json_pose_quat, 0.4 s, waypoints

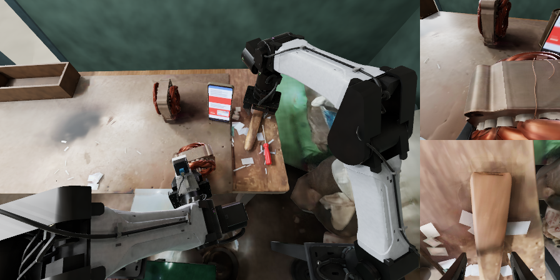R 426 -116 27, -2 -1 -100, -31 -95 1, 52. L 218 114 47, 85 32 -42, 34 -94 -4, 33. Camera 62 21 563, 44 4 -90, 1 -100 -4
{"right": {"position": [0.426, -0.116, 0.027], "rotation": [0.006, 0.988, -0.157, -0.010], "gripper": 0.052}, "left": {"position": [0.218, 0.114, 0.047], "rotation": [0.111, -0.832, -0.133, -0.526], "gripper": 0.033}}

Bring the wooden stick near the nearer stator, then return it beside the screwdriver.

{"right": {"position": [0.430, -0.115, 0.009], "rotation": [0.005, 0.987, -0.161, -0.005], "gripper": 0.058}, "left": {"gripper": 0.000}}
